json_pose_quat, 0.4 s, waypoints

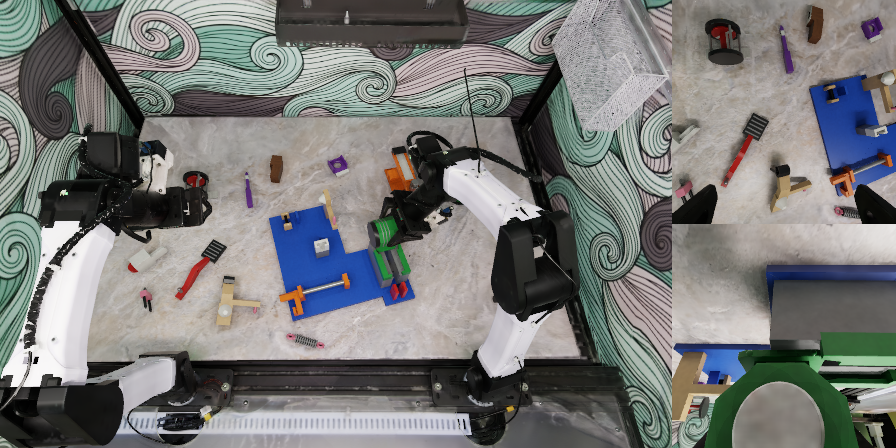R 315 -122 110, -12 49 -86, -96 -27 -3, 58. L 281 279 254, 46 -18 -87, 0 -98 21, 94. Camera -90 0 890, 48 -1 -88, 0 -100 1
{"right": {"position": [0.315, -0.122, 0.110], "rotation": [0.168, -0.772, 0.578, 0.203], "gripper": 0.058}, "left": {"position": [0.281, 0.279, 0.254], "rotation": [0.101, 0.966, 0.025, 0.235], "gripper": 0.094}}

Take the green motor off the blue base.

{"right": {"position": [0.325, -0.120, 0.112], "rotation": [0.165, -0.771, 0.580, 0.207], "gripper": 0.017}, "left": {"rotation": [0.102, 0.966, 0.025, 0.234]}}
